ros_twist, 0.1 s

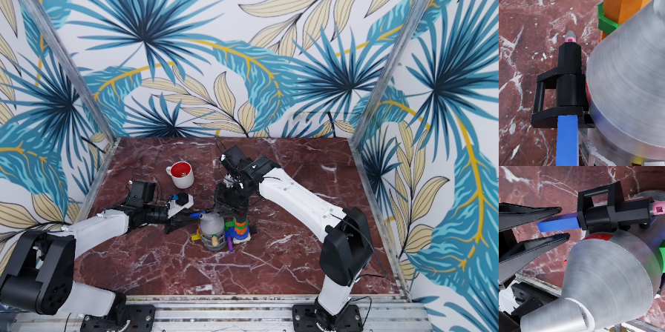R 253 20 202, -6 56 -83, -10 -83 -55, 27. L 280 108 114, 18 -85 -50, -98 -22 1, 24. Camera -109 -65 883, 62 -1 -78, 0 -100 1

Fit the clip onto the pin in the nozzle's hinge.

right_twist: {linear: {x: -0.005, y: -0.003, z: 0.077}, angular: {x: 0.00, y: 0.00, z: 0.00}}
right_gripper: {position: 0.027}
left_twist: {linear: {x: -0.018, y: 0.059, z: 0.033}, angular: {x: -0.01, y: 0.01, z: -0.03}}
left_gripper: {position: 0.024}
